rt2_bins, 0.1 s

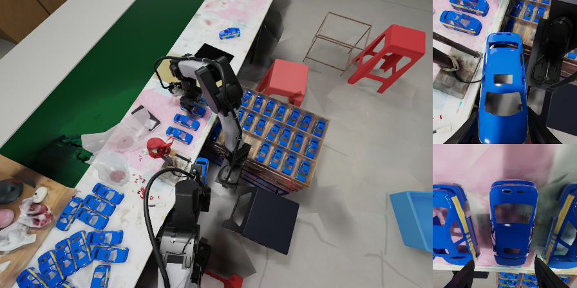R 290 -402 283, -5 5 -100, -2 -100 -5, 64. L 91 -49 397, 16 -57 -80, -96 -28 0, 53. Camera 0 0 1026, 14 -33 -93, -92 -39 0

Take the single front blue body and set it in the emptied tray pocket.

0 128 127 134 127 126 125 77 128 128 128 128 128 128 167
